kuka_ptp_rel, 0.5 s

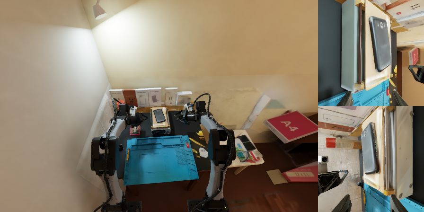R joints -2 120 91 -22 -55 32, 505 -108 159, 38 81 -45, 0 -49 -87, 49. L joints 0 112 84 -23 41 -30, 490 121 157, 48 -65 -59, 4 -65 76, 49. Camera -83 23 899, 69 -1 -73, -2 -100 -1

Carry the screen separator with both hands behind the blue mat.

R: PTP_REL {A1 -0.10, A2 0.18, A3 0.27, A4 -0.20, A5 -0.07, A6 -0.14}
R: GRIP(49.7)
L: PTP_REL {A1 0.00, A2 -0.08, A3 -0.35, A4 0.19, A5 -0.01, A6 -0.12}
L: GRIP(49.9)
